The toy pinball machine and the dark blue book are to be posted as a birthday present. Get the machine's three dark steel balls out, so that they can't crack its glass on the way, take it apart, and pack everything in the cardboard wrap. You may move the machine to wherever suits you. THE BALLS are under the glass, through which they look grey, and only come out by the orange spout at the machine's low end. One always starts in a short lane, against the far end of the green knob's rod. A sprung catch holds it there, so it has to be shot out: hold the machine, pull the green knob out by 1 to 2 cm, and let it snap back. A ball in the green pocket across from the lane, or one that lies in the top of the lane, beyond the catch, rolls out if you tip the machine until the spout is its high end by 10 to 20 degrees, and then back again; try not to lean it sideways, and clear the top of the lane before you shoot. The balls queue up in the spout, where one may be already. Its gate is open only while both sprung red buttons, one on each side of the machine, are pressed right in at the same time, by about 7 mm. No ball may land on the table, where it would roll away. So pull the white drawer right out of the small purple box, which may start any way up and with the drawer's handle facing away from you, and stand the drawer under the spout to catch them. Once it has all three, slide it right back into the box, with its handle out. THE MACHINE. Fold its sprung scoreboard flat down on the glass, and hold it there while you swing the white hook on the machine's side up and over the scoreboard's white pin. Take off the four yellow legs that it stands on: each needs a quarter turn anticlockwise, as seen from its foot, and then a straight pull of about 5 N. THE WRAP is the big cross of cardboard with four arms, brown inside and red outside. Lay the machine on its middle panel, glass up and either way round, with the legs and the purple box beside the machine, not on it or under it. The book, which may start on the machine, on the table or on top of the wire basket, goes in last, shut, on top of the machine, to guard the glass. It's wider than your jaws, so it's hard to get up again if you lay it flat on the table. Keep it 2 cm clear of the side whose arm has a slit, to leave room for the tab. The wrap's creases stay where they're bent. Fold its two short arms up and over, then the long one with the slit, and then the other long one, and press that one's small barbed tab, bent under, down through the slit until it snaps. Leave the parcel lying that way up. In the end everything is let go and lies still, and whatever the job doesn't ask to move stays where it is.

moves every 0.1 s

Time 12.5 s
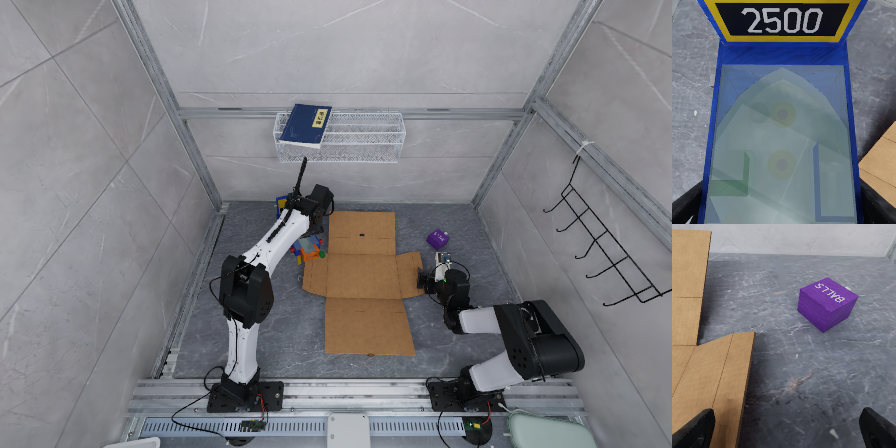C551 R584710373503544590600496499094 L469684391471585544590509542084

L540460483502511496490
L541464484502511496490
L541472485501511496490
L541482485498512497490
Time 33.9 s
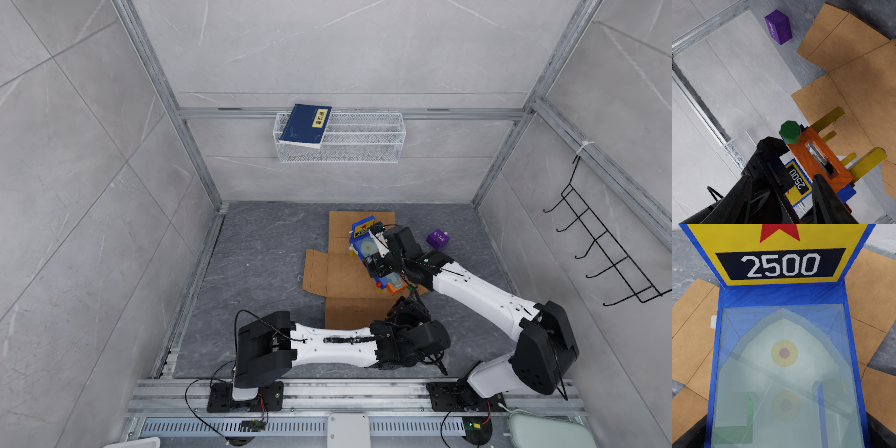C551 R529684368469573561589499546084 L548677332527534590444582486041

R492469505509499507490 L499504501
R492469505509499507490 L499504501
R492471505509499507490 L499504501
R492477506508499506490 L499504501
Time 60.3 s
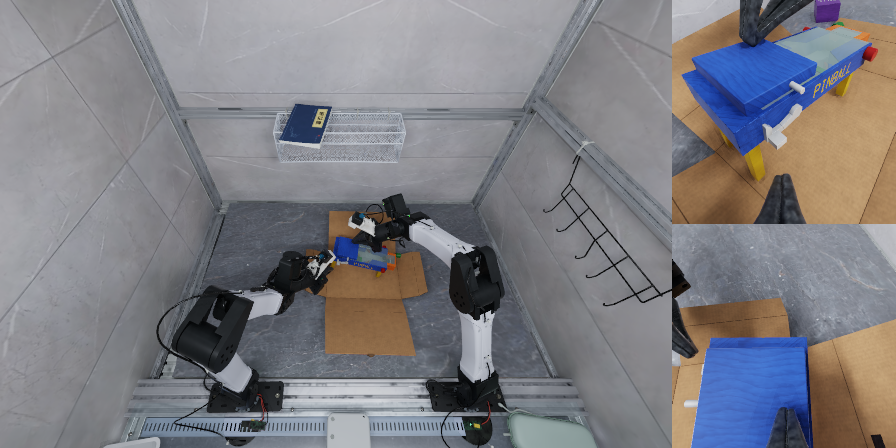C551 R513693389421560513515498599000 L496704367571546554557508418000

R507520492494500497500 L502496503
R506520492494500497500 L501495503
R507520492494500497500 L501496503
R507521492494500497500 L501495503
R507520492494500497500 L502495503
R507521492494500497500 L502495503
R507521492494500497500 L502495503
R507520492494500497500 L502495503
R507520492494500497500 L502495503
R507521492494500497500 L502496503
R507520492494500497500 L501496503
R507521492494500497500 L501496503
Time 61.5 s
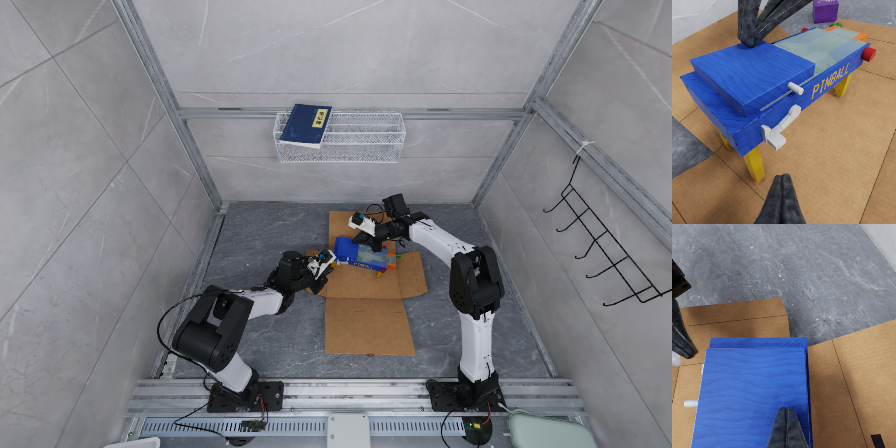C551 R513693389421560513515498599000 L497704367571545554556509418000

R507521492494500497500 L501496503
R506520492494500497500 L501496503
R507520492494500497500 L500496503
R507520492494500497500 L500496502
R507520492494500497500 L500496502
R506520492494500497500 L501496502
R507520492494500497500 L501496502
R506520492494500497500 L500496502
R506520492494500497500 L500496502
R506520493494500497500 L505500508
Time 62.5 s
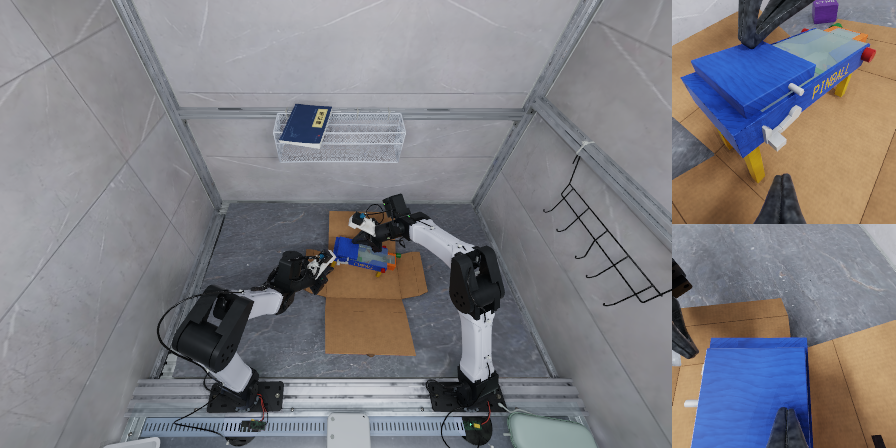C551 R513693389421560513515498599000 L497704367571545554556509418000

R506520492494500497500 L509503514
R506520492494500497500 L514505517
R506520492494500497500 L516505517
R506519492494500497500 L511496511
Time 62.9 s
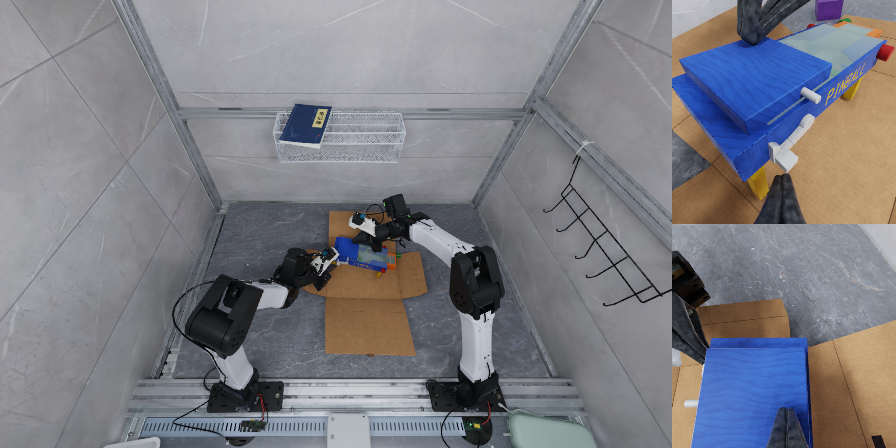C551 R513693389421560513515498599000 L500707371572546553555509417000

R506518493494500496500 L505488507
R506517493494500496500 L501483505
R506516493494501496500 L501480504
R506515493494501496500 L502476503
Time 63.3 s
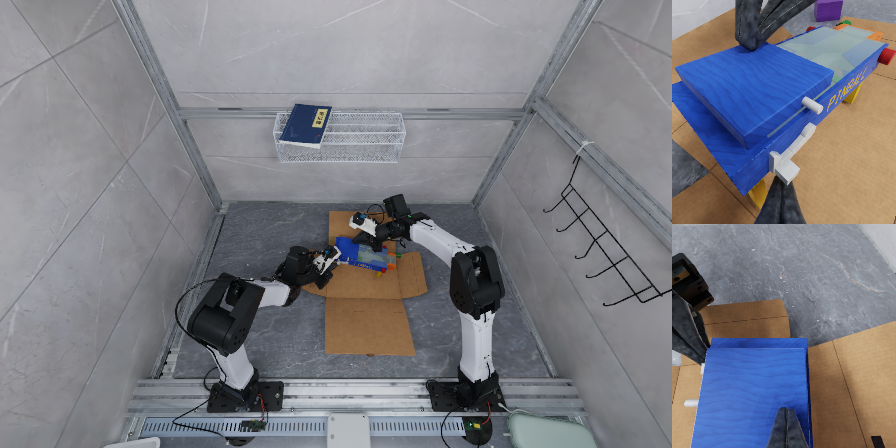C551 R513693389420559513515498599000 L501706372572546552555509417000

R506514492494501496500 L504472502
R506514493494501496500 L507473501
R506514493494501496500 L509476500
R506514493494501496500 L510480499
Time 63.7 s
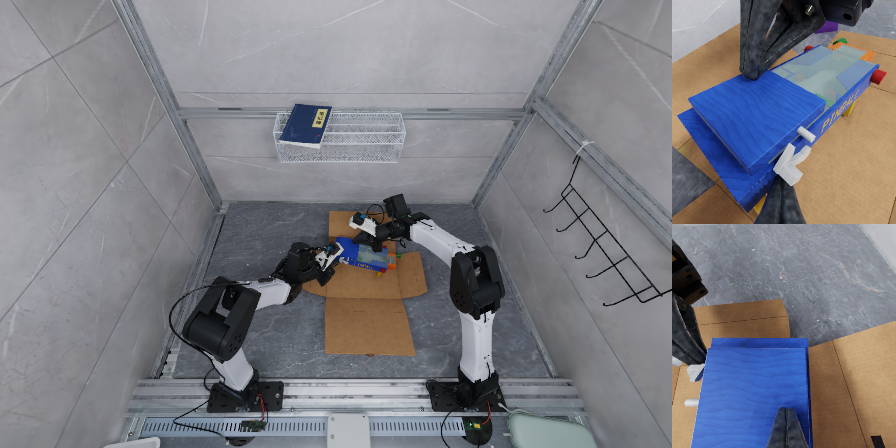C551 R513693389420559513515498599000 L502701372572545553555510417000

R506514493494501496500 L511482499
R506514493494501496500 L512483499500497500500
R506514493494501496500 L513484498
R506514493494501496500 L501481494500497499500
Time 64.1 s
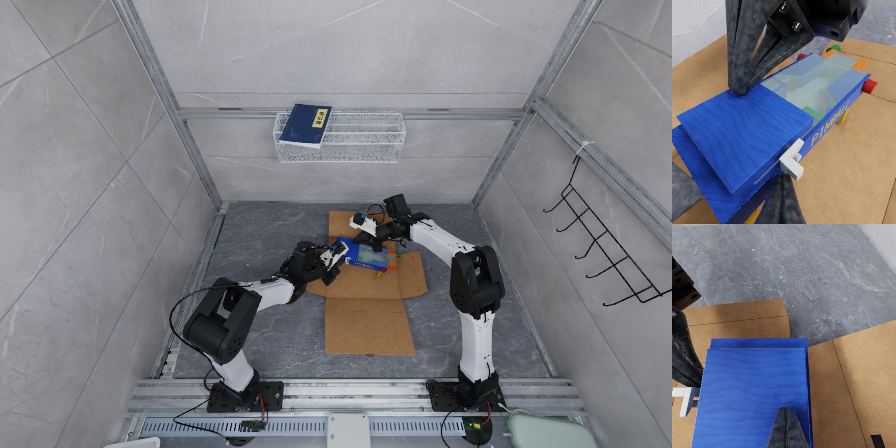C551 R513693389420559513515498599000 L506699372572546553555510417000

R506514493494501496500 L491480490500497499500
R505514493494501496500 L485478488
R505514494495501496500 L487485488
R505514494495501496500 L486496487497498500500
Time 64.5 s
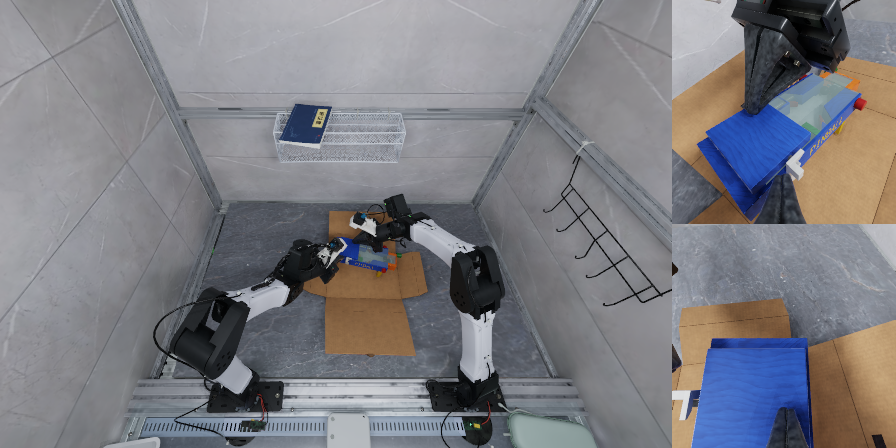C551 R513693389420559513515499599000 L505691370572541555556513418000

R505514494495501496500 L486504486495499501500
R505514493495501496500 L486505485495499501500
R505514494495501496500 L487500486497500501500
R505514494495501496500 L489499487
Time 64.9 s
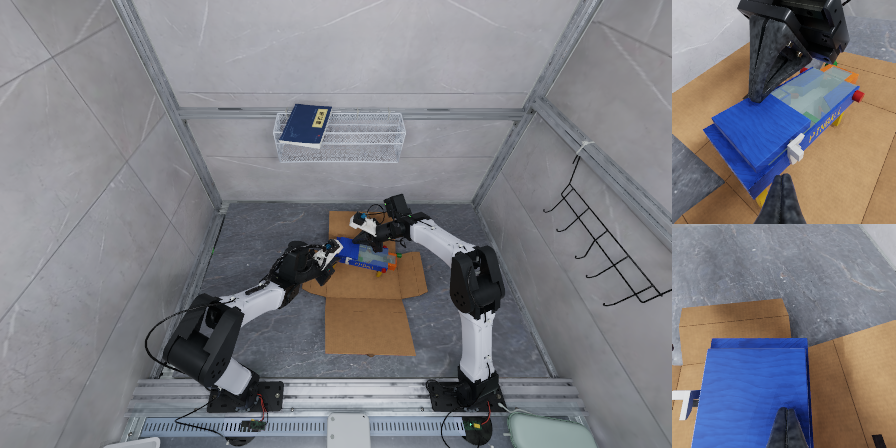C551 R513693389420559513515499599000 L502691368572543555556511418000

R505514494495501496500 L489500487497500501500
R505514494495501496500 L489501487497500501500
R505514494495501496500 L490502487497500501500
R505514494495501496500 L493503489497500501500
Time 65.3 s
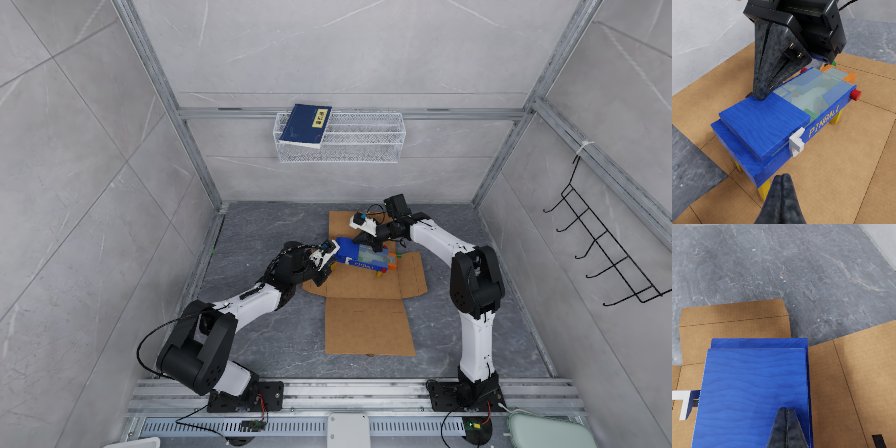C551 R513693389420559513515499599000 L499690367572542556557511418000

R505514494495501496500 L495505490497500501500
R505514494495501496500 L496505491497500501500
R506514494495501496500 L496505492497500501500
R506514494495501496500 L496504492
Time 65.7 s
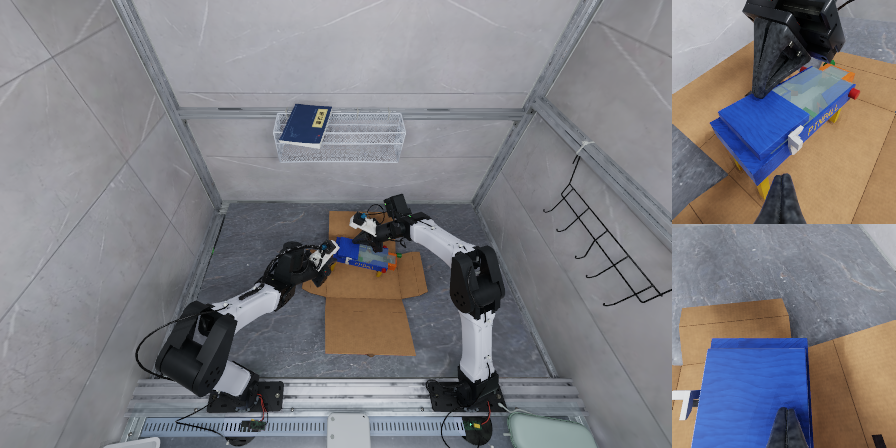C551 R513693389420559513515499599000 L499690367572543555556511418000

R505513494495501496500 L496504492
R505514493495501496500 L496504492
R505514493495501496500 L496504493
R505514494495501496500 L496504493
R505514494495501496500 L496504493
R505514494495501496500 L496504493
R505514494495501496500 L496504493
R505513494495501496500 L496503493
R505514494495501496500 L498502496
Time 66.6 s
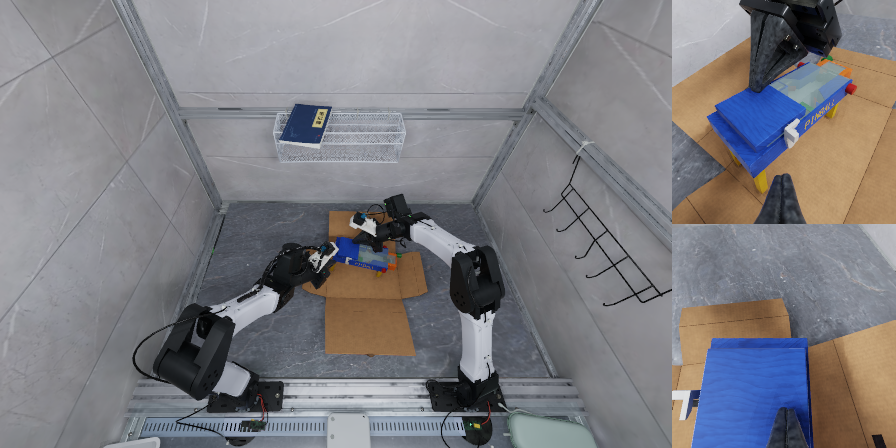C551 R513693389420559513515499599000 L498690365572544555556510418000

R505514494495501496500 L499501498
R505514494495501496500
R505514494495501496500
R507504493495501496500
R510494493495501496500
R512480493495501496500
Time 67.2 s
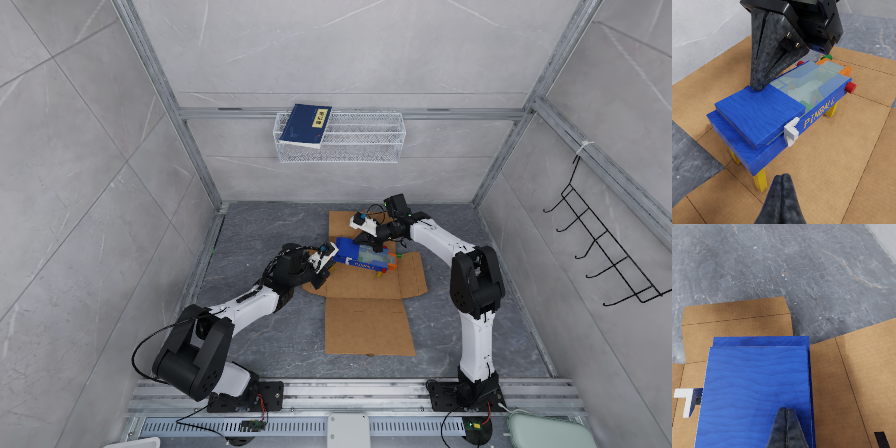C551 R514693388422561511515501599000 L498691365571544554556510418000

R513465493496501497500
R510459497
R514456501503506501540
R519457503504512502540
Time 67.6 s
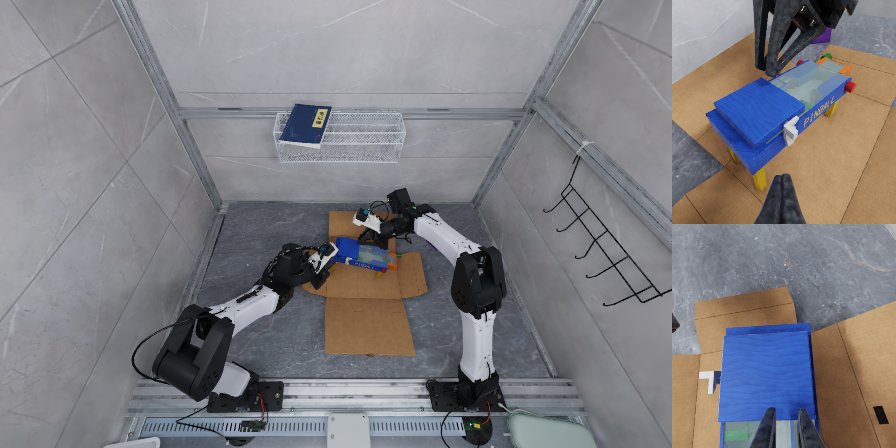C551 R518690386426566509518507598027 L498691365571544554556509418000

R522463504505518503540 L496491488500505496535
R522463508507522504540 L492482476501509493535
R514463513510518505540 L493481475501510492522
R511465518512519506526 L496478471501513491500
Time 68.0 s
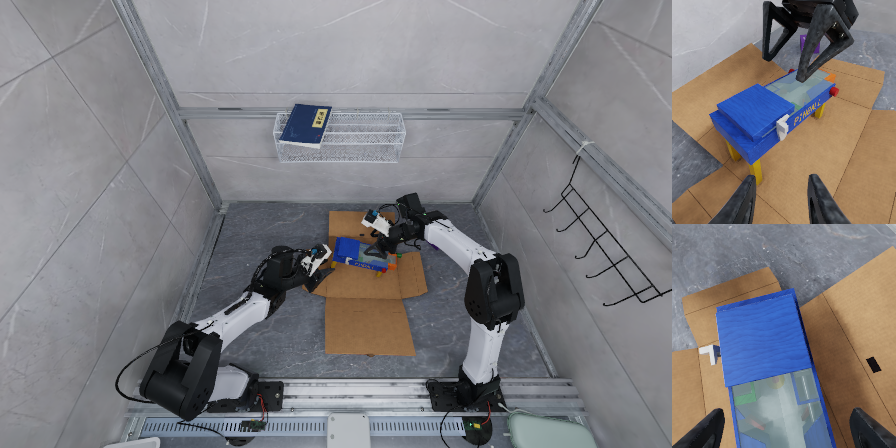C551 R526690385431570519536510593085 L495685359577538551553507415035

R513466521513521506510 L497480467500515490500
R511466518512518506500 L497487471499513492500
R513461521513520506500 L496483468500515491500
R514459523515521506500 L496480466500516490500
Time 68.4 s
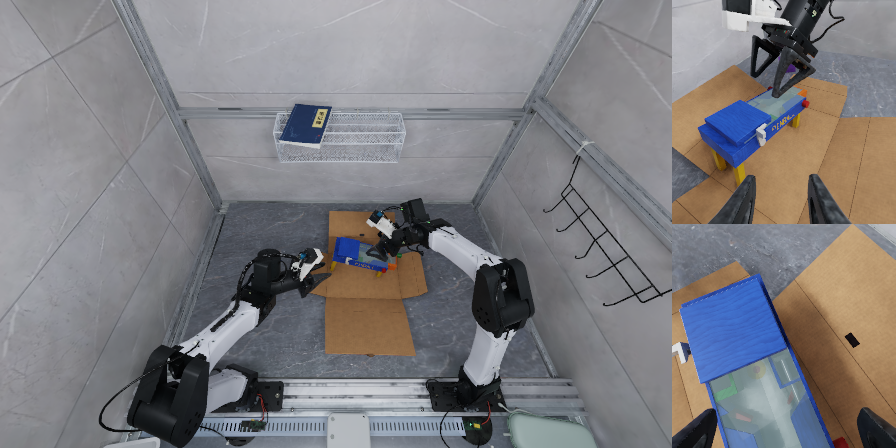C551 R530693386437571531552509585092 L492679351585530543544504410035

R512461519514518506500 L496485470499514492500
R513460520514520506500 L497483466499515491500
R515460522514521506500 L496482464498517490500
R512460520514518506500 L496487469497514491500
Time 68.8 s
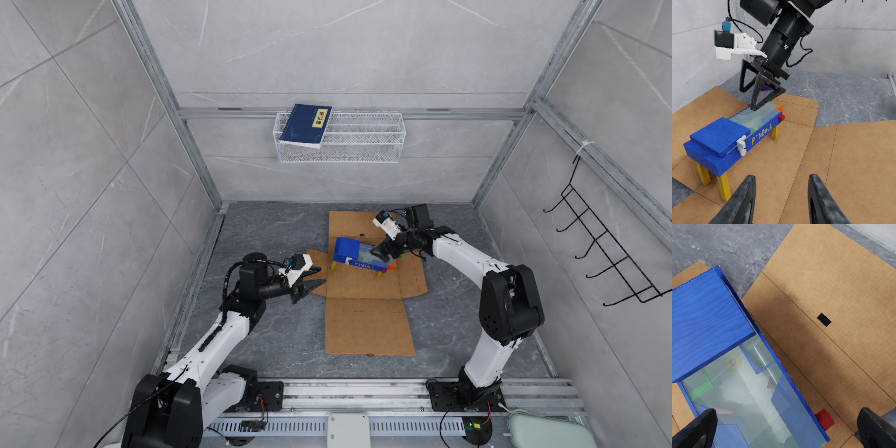C551 R536694387446573543567506574092 L489671342592520533533503406035

R513459520515520506500 L495484467497515490500
R515458521515521506500 L495483463496517490500
R512459519515518506500 L495486469497514491500
R514457521515520506500 L499491479496511494500
